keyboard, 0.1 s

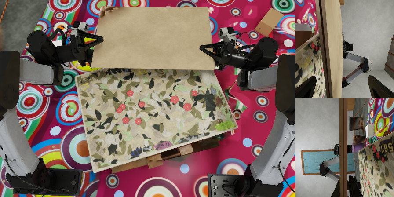R 176 619 382, -95 1 31, -1 100 -4, 11. L -161 604 386, 98 0 20, 0 -100 0, 87. Camera 938, -1 95 32, 100 2 0

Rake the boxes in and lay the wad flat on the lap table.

R> d8 r5 w11 e4 x11 L> z5
